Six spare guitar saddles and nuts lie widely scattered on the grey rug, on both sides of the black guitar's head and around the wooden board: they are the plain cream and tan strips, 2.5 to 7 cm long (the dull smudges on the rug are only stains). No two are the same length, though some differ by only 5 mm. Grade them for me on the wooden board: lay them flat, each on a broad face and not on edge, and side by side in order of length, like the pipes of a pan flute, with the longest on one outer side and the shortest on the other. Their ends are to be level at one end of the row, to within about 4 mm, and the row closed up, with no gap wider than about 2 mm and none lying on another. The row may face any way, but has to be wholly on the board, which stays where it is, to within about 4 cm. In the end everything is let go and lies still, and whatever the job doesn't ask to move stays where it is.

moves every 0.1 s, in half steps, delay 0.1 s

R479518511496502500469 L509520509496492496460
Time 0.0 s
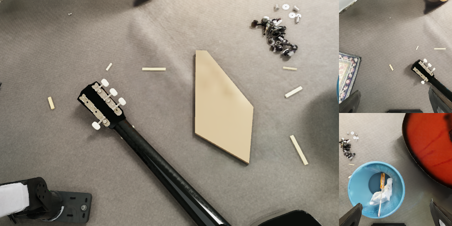C569 R612601309504588548600500493092 L393600323501589546600503492092

R457538521490502503469 L519542517489484491460
R448552527488506503486 L526556524487476489483
R450556529486512503500 L524562529485470487500
R450556529486514503500 L524564529485466487500
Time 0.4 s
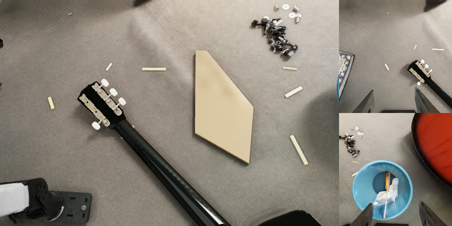C569 R604607312501590544600501497061 L397606326503591541600498497053

R452556531486516501500 L522562527485466489500
R450556531486516501500 L524562527485466489500
R450556531486516501500 L524562527487464491500
R450556529488516501500 L524562527487466491500
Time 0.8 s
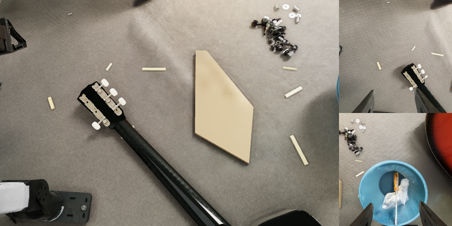C569 R594616317500593536600502495061 L402616330503594534599493512053

R450556531488516501500 L524562527485464491500
R448556529488516501500 L524562527485464491500
R448556531488514501500 L524564527486464493500
R446556531488514501500 L524564525486464493500
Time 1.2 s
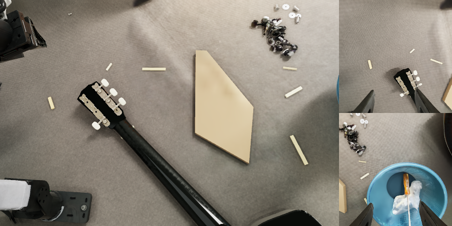C569 R584625322501596528600502491061 L406626335502596527595490528053

R446556531488514501500 L524564527486464493500
R444550534490514501500 L524564527488466495500
R444544540494512500500 L526564524486466495500
R441538546496512500500 L526566524486466495500
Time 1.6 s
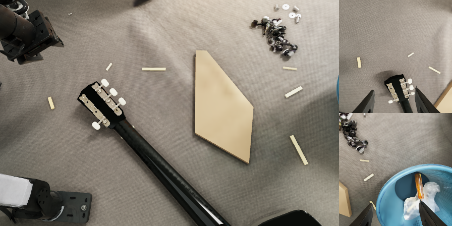C569 R575636325501599517599501488061 L410636339502598519589489544053

R441536544496512502500 L526564526486464497500
R443542542496512502500 L526562526488464497500
R444548540496512502500 L528560528488464497500
R446550539494510502500 L528554532490466499500
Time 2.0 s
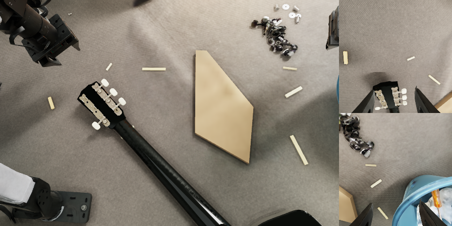C569 R566645330502599510599499485061 L415647342502600509581493559053

R446554537494510504500 L528552538492466499500
R444558536492510504500 L531548544494466498500
R444558534492510504500 L531546542494466498500
R450558527492508506500 L528546538496468498500
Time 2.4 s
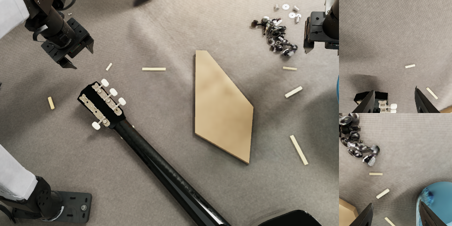C569 R559656335504600504598497482061 L418658346501600500570499571053

R461554522494508506500 L526542534498470498500
R469544518496508506500 L524536529498474498500
R471534518498506506500 L522528527498480498500
R473528516498504506500 L520522525500484498500
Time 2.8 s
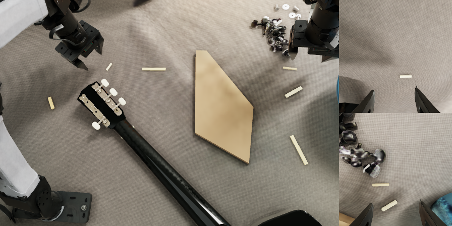C569 R555666336504600498598496479061 L421666349500600496560504580053

R475520516500504506500 L517516523502488498500
R477516513502504506500 L519514519504492496500
R477514511504502504500 L519512517504496496500
R476514507 L519514511
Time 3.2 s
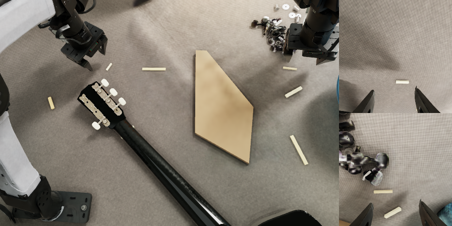C569 R553670337503600497597496478061 L422669350500600495555504583053

R480518501 L518518507
R484522499 L518522505
R488524497 L516524499
R492524493 L512522497
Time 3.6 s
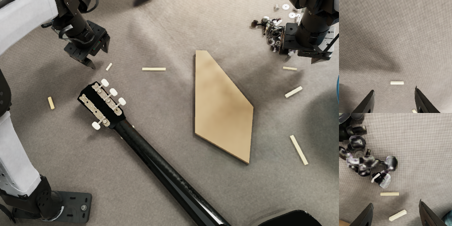C569 R551670339502600499598498478061 L423670352500600497555502584053

R494522492 L510518493
R494518492 L508516496
R494518494 L508516496
R494516494 L508516496
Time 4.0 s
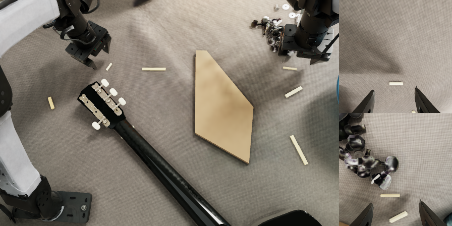C569 R551671338502600499598498478061 L424671352500600497554502584053

R494516494 L508516496
R496514494 L506512494
R498508496 L504508496
hold
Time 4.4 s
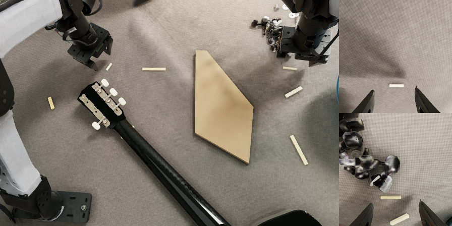C569 R550673338502600498597497478061 L424672351501600496555503584053

hold
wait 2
L506506496
L512512493
L513514489
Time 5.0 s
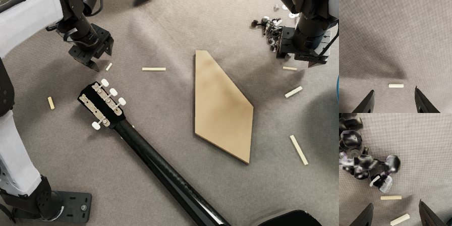C569 R550673338502600498597498477061 L425673351501600496555503584053

L511514489
L507510492500500502500
L504510498
L502510502
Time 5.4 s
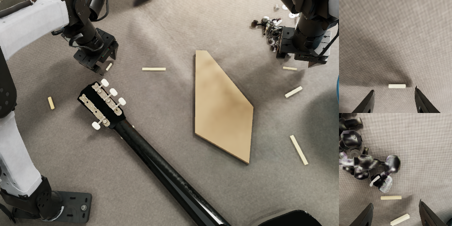C569 R550673338502600498597498477061 L427676349501600496555503583053

L500512502
L498514502
L498510502
L498504502
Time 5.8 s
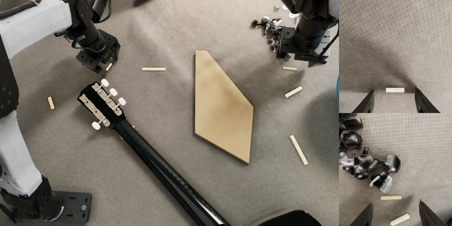C569 R550673338502600498597498477061 L428677350501600496555503583053

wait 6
L498502500500500500494
L498502500500500500494
L498502500500500500488
L498502498498500500488
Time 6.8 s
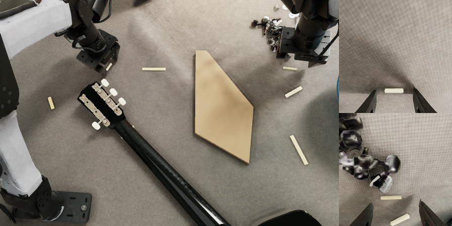C569 R550673338502600498597498477061 L428678350501600497555502584045

L498502498498500500488
L498502498498500500488
L498502498498500502488
L496502498498500502488
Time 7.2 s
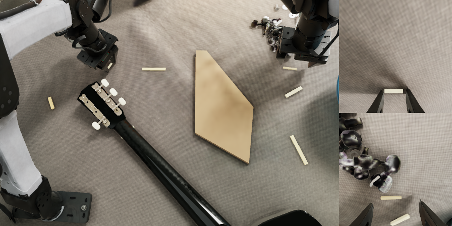C569 R550673338502600498597498477061 L428678350502600497555502584026

L496502498500500502488
L498502498500500502488
L501454512512500497494
L503408522526500492494
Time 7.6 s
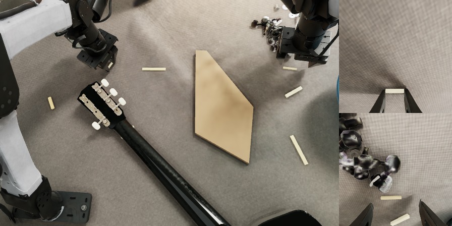C569 R550673338502600498597498477061 L428678350502600497555501584024

L529386508524512494494
L554368493522524497504
L577398483516530497500
L585426487518532497500
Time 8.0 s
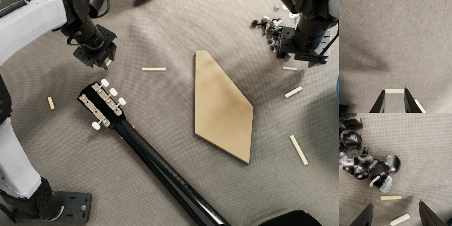C569 R550673338502600498597498477061 L433668347502600498560500580024

L581444483516530499500
L554448495516520497500
L554448495516518497500
L562446492516520497500
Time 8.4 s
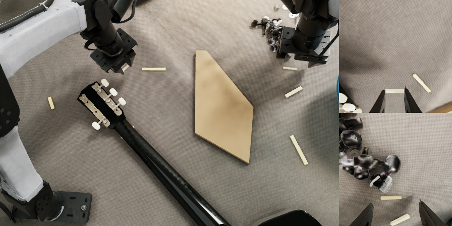C569 R550673338502600498597498477061 L444666341501600497571501570024

L575446483514526497500
L562448494516520495500
L560454494514518495500
L563458490512520497500
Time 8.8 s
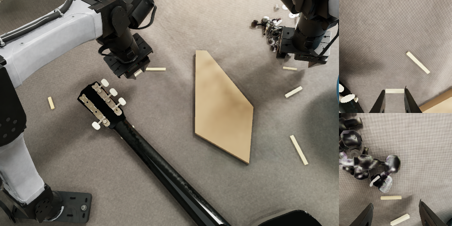C569 R550673338502600498597498477061 L454664335500600497579502562024

L577460483512524497500
L561470490510518497500
L557478488508518498500
L563480484508520498500
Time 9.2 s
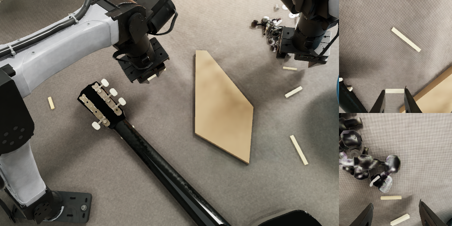C569 R550673338502600498597498477061 L464662330500600498585501553024

L579478477508524498500
L563478484508520498500
L561482486508520496500
L565484484506520496500
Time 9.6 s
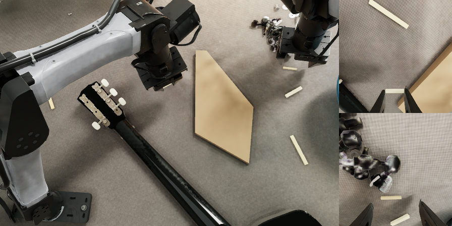C569 R550673338502600498597498477061 L473663324498600497590503543024

L577486479506524496500
L563484484506520496500
L563486482506520496500
L569488480504522494500
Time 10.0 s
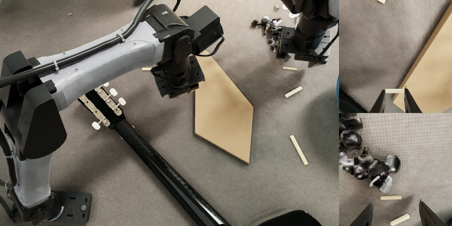C569 R550673338502600498597498477061 L482664319497600496594504533024

L579492475504526494500
L563490480504522494500
L553498485504520494500
L546500491503516492500
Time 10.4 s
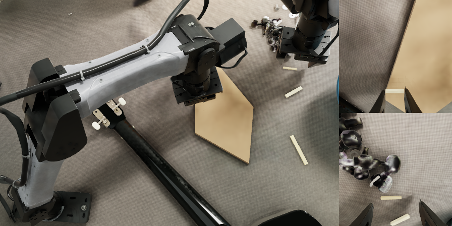C569 R550673338502600498597498477061 L491667314495600496597505523024

L544506493503516492500
L541504489501516492500
L542498495503514490500
L542492499503512490500
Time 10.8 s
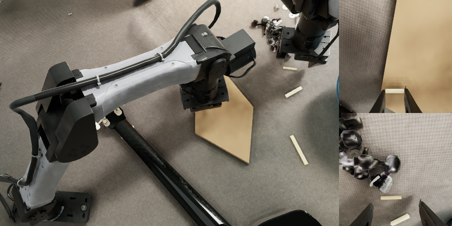C569 R550673338502600498597498477061 L494671311493600495598508516024

L540490499503512488500
L534486500503510490500
L528488502503508490500
L526490504503506490500
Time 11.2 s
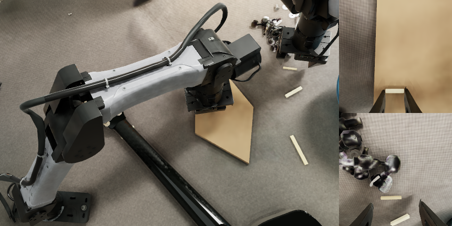C569 R550673338502600498597498477061 L496673310493600495599508513024

L524490506503504490500
L522492505503504490500
L522494505503504490500
L520494505503504490500
L520494505503504490500
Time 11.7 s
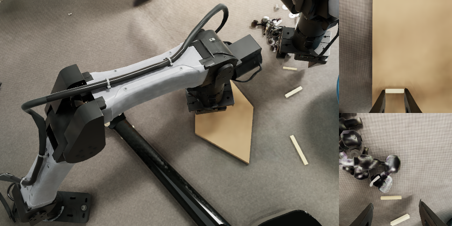C569 R550673338502600498597498477061 L497674311494600496599507512024

L512494499502504494500
L510494497
L510494497
L510494497
